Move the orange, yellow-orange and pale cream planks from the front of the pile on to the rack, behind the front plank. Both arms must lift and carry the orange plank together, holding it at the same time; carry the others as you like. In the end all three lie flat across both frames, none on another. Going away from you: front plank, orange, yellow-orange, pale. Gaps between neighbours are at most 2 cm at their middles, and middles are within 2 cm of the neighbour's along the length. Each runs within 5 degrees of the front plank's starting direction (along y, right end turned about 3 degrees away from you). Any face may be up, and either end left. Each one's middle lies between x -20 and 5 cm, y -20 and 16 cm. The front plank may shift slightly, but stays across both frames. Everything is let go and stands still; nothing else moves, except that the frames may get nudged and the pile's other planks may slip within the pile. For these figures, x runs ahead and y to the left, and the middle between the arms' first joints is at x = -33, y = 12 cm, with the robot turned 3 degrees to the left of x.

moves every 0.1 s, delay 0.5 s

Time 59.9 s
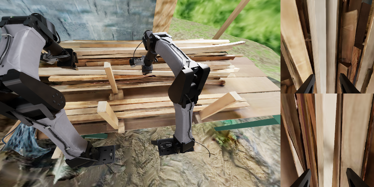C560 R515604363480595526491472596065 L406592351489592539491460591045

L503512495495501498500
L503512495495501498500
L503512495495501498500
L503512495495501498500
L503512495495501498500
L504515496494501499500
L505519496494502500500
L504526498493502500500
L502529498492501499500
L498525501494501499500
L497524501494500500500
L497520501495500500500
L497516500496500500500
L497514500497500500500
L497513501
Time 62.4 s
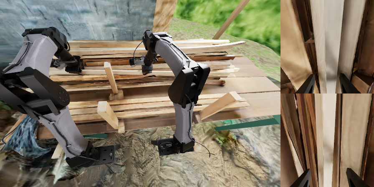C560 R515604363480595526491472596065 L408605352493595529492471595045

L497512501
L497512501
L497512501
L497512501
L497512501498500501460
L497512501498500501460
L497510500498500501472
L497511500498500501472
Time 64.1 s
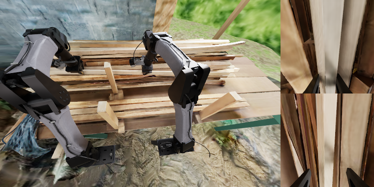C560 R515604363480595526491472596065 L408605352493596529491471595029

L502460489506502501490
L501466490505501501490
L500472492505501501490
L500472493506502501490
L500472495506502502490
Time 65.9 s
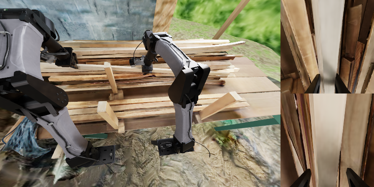C560 R515604363480595526491472596065 L409589348491594534492465593025

L500503503
L500503503
L500504503
L500504503
L500504503
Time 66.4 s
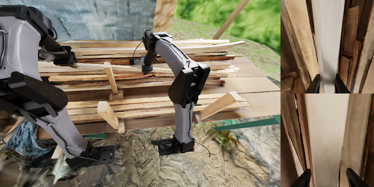C560 R515604363480595526491472596065 L409588348491593535492465593025

L500504503
L500504503
R501494497500500500485 L500504503
R502489494500500500485 L500504503
R502483492500500500491 L500504503
R502478489 L500504503
R502480490 L500504503
R503485491 L500504503
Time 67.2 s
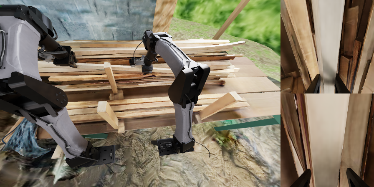C560 R515604363480595526491472596062 L409588348491593535492465593025

R503488493 L500504503
R502487494 L500504503
R502487495502501501460 L500504503
R502487495502501501460 L500504503
R502487496502501501469 L500504502
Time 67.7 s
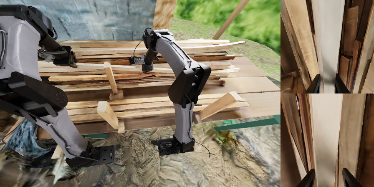C560 R515602362481595526491472596051 L409588348492593535492465593025

R501486497503499500481 L499504501500500500480
R501486497503499500481 L499504501500500500480
R501486497503499500481 L499504501500500500480
R501486497503499500490 L499504501500500500526
R501486497503499501490 L499503501500500501526
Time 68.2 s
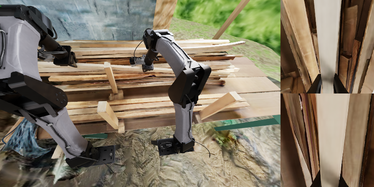C560 R516602361481595524493474596020 L409587348492593535493464593021

R500486497503499501490 L499503500499499501521
R500485499504499501490 L499503498498497500500
R500485500504500501490 L500504497498497499500
R500485500504500501490 L500504497498496499500
R500484500504500501490 L500498495498497502500
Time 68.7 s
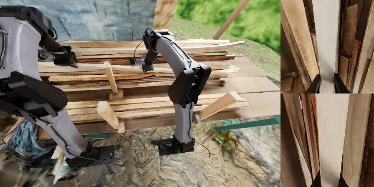C560 R516602361481595523493475597020 L409588349492593536494463593035

R499482500504500501490 L500493493498499504500
R499480500504500501490 L500481487499502510500
R499477500505500501490 L498469479499504517500
R499476501505500501490 L498468466500506521500
R499476502504500501490 L498475457499507523500
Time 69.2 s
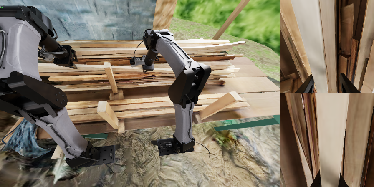C560 R516603360482596523492476597020 L409588349492593537496463593046

R498476503505500502490 L495489463498505520500
R498478503505500502490 L490494469500504520500
R499481500505500501490 L490501471501504520500
R498478500506500501490 L492505466499504519500
R498469502510500501490 L492498465501504520500
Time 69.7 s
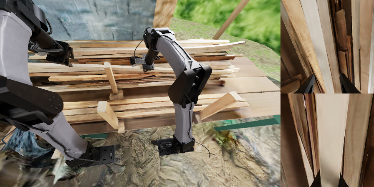C560 R516600360482596523492476597020 L410579342484590540510461592046

R498459502513500501490 L491492466503505521500
R497451502516500502490 L491495465502505521500
R499438501520500502490 L491497464501505520500
R501425500524500503490 L491498464501504520500
R501429500523500504490 L490500477500501515500
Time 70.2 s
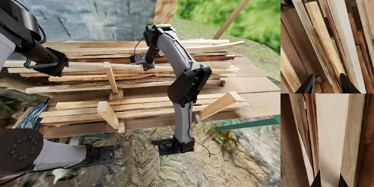C560 R517598360482596523492475596020 L410576323469585543530466589046

R501429500523500504490 L490499478500501515500
R503431500523500504490 L490500477500501515500
R506430501525500504490 L491504467499502516500
R509424500527500504490 L491499462500502517500
R508428501525500504490 L490497472501501514500
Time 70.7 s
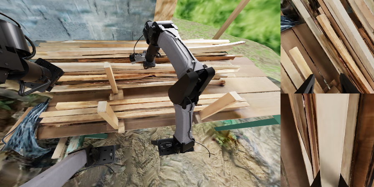C560 R517592359485594530491469595020 L411574308458576550546470584046

R509426497524500504490 L490500472500501514511
R512429492523501505490 L490504469499502514511
R516427487522501505490 L491506462499503516505
R513433489521501505490 L492502474500501512500
R514441481517501504490 L495501478500503511500
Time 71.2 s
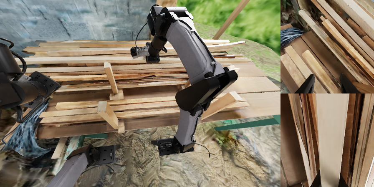C560 R520578357484589542490456589020 L411572295451567556559478578046

R517453472513502504490 L495503479500505510500
R521460463509502503490 L496509471499505511500
R518463469509502503490 L498506480500505508500
R518464469509503503490 L501502490500507506500
R518471467507503503490 L500505498499507503500
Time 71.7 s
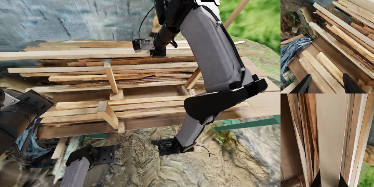C560 R522563352481583553489445583020 L410570279441553561567489574056

R521478460504503503490 L499508496500506502500
R517478468505503503490 L501505499501505501500
R517487472502503503490 L501503503502504500500
R516499475499502503490 L501504508502504498500
R514505478497502503490 L499504507502502497500
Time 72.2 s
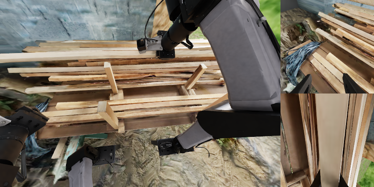C560 R527559340482584551488446583020 L409571268436546562569499572056

R512513482494502503490 L498504506502500497500
R509516487494501503490 L497504505502499497500
R507521489493500503490 L496504504502498496500
R507525489491500503490 L495504503502498496500
R506526491491500503490 L495504503502498496500
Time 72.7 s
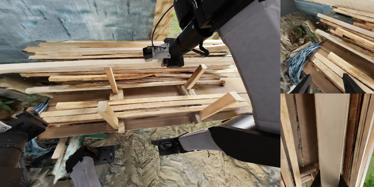C560 R534563327485590542488456589020 L410571266438544565573503568056

R505528492490499503490 L496504504502498496500
R502533496490499502490 L496504503502498496500
R500538500491499502490 L496504503502498496500
R498543503491499502490 L495504503502497496500
R498531505495500502490 L496504503502498496500
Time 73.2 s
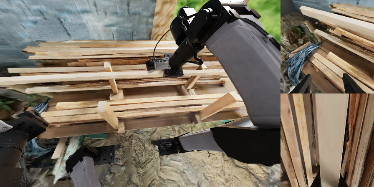C560 R538576323488596527489472595020 L410571267438544565574503568056

R497526508497500503490 L495504503502497497500
R497523508498500503490 L495504503502497497500
R497524506497500503490 L495504503502497496500
R497524504496500503490 L495504502502497496500
R498520503497500502490 L494504502502496496500
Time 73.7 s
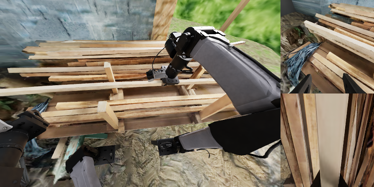C560 R540592320490599509489490599020 L410571267439544565574503567056

R498514502498500503490 L495504502502497496500
R498511501499501503490 L495504502502497496500
R498509500499501503490 L494504502502497496500
R498509499498501503490 L495504503502497496500
R498510499497501502490 L495504503502497496500
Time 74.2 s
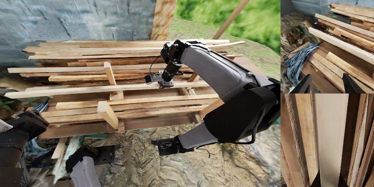C560 R540602323491600503489496599020 L410571267439544566574503567056

R499510498497500502490 L495504503502497496500
R499509498497501502490 L494504502502497496500
R499505497498501503490 L494504502502497496500
R499503496 L495504503502497497500
R499501496 L496504503502497497500
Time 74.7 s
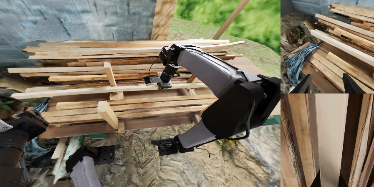C560 R540606324491600502489497599020 L410571267439544566574503567056

R499501495 L495504503502497497500
R499500495 L494503502502497497500
R499500495 L494503501502496497500
R499500495 L494503501502496497500
R499500495 L494503501502496497500
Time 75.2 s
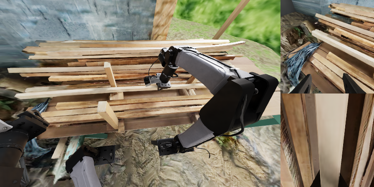C560 R540609325491600500489499599020 L411571267439545566574503567056

R499499496 L494503501502496497500
R499498497 L494503502502496497500
R499497498 L494503502502496497500
R500497498 L494503501502496497500
R500497499 L494503501502496497500
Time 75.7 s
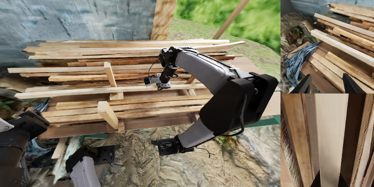C560 R540609325491600499489500599020 L411571267440545566575503566056

R500497499 L494503501502496497500
R500496499 L494503501502496497500
R500496499 L494503501502496497500
R500497499 L494503501502496497500
R500496499 L494503501502496497500
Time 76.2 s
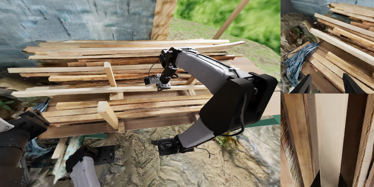C560 R539610324489599498490501599020 L411571267440545566575503566056

R500496499 L494503501502496497500
R500496499 L494503501502497497500
R500497499 L495502501501497498500
R500496499 L497501502
R500496499 L498501502
R500497499 L498501501
R500497499 L498501501
R500496499 L498501501
R501504497498499499490 L498501501
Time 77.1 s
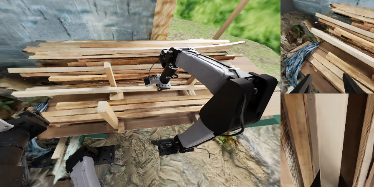C560 R539610324489599498490501599020 L410572267439544565573500568056

R502511495495499498490 L498501501
R503518493492499497490 L498501501
R504525491489499496490 L498501502
R504527489491499497490 L498501502
R504525488494499498490 L498501502
R503520487497499498490 L498501501
R502514489 L498501501
R501507493 L499501501
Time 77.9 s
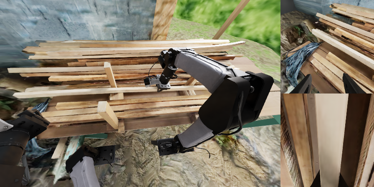C560 R539612324490599495490504599020 L410572267438544565572500569056

R502502495 L499501502
R503500495 L499501501
R502502495 L498501501
R500502496 L498501501
R499501496 L498501501
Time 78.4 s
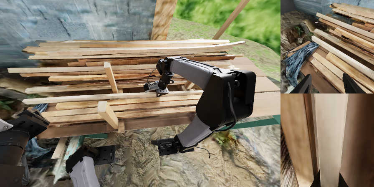C560 R540622319491599487490512599020 L410572267438544565572500569056

R500504497 L499501502
R500507497 L499501502
R499509497 L499501502
R499508497 L498501501
R499508497 L498501501
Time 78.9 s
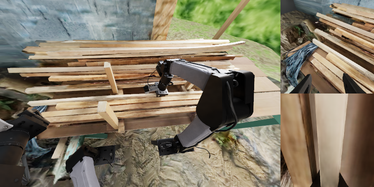C560 R541624319492599488490511599020 L410572267438544565572500569056

R499508497 L499501501
R499508497 L499501502
R499508497 L499501502
R499508497 L499501501
R499508497 L499501501
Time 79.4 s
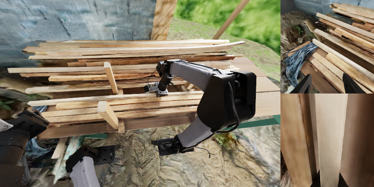C560 R541624319492599489490510599020 L410572267438544565572500569056

R499508497 L499501501
R499508497 L499501501
R499508497 L498501501
R499508497 L498501501
R499508497 L499501501
R499508497 L499501502
R499508497 L499501502
R499508497 L499501502
R499508497 L499501501
R499508497 L498501501
R499508497 L498501501
R499508497 L499501502
R499508497 L499501502
R499508497 L499501502
R499508497 L499501501
R499508497 L499501501
R499508497 L499501502
R499508497 L499501502
R500504500499499500514 L498501501
R500500504499499500507 L498501501
R500494503501499500505 L499501501
R502488500502499499500 L499501502
R503472499506499500500 L499501502
R503456499509499500500 L499501502
R504441498510500500500 L499501501
R504435497507500499500 L498501501
R504449495503500498500 L499501501
R505465490498500497500 L499501502
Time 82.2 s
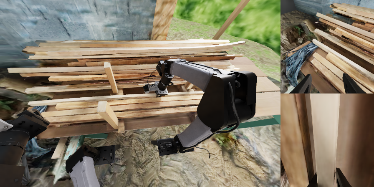C560 R540624320490599490489509599027 L410572267438544565572500569056

R506484486495500497500 L499501502
R506492486495500497500 L498501501
R505496490496500497500 L498501501
R505496492497500497500 L499501501
R505496494498500497500 L499501502
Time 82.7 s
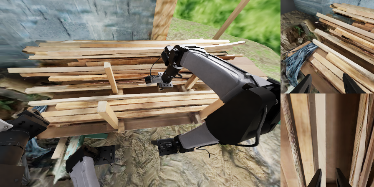C560 R539603323486599504489494599027 L410572267438544565572500569056

R504496495499500497500 L499501502
R504496496499500497500 L499501502
R504496496 L499501502
R504496496 L499501501
R504496496 L498501501
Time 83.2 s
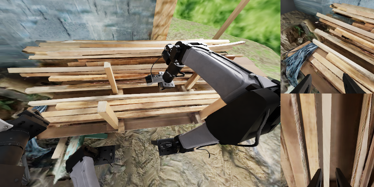C560 R540602320487599501489498599027 L410572267438544565572500569056

R504496496499500497500 L499501501
R504496497 L499501502
R504497498 L499501502
R504499498 L499501501
R503500499 L499501501
R503500499 L499501501
R503500500 L498501501
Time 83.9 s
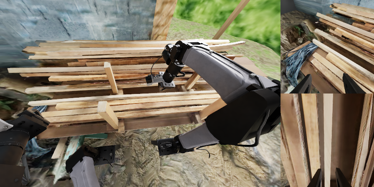C560 R540601320487599500489498599027 L410572267438544565572500569056

R504500500 L498501501
R504500500 L499501501
R503500500 L499501502
R503500500
R503500500
R503500500
R503500500
R503500500
R502499500
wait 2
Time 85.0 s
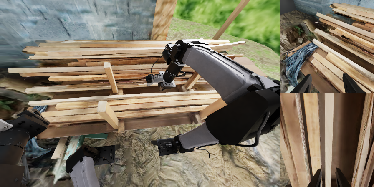C560 R540601320487599500489499599027 L409572267438545565572500569056

hold
hold
hold
hold
hold
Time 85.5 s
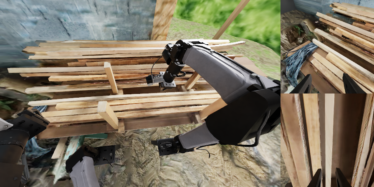C560 R541601319489599500489499599027 L409572268438545565572500569056

hold
hold
hold
hold
hold
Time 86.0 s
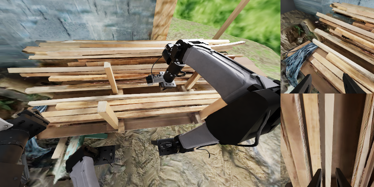C560 R541601320489599500489499599027 L409572268438545565572500569056

hold
hold
hold
hold
hold
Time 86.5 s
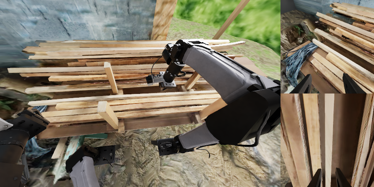C560 R541601320489599500489499599027 L409572268438545565572500569056

done
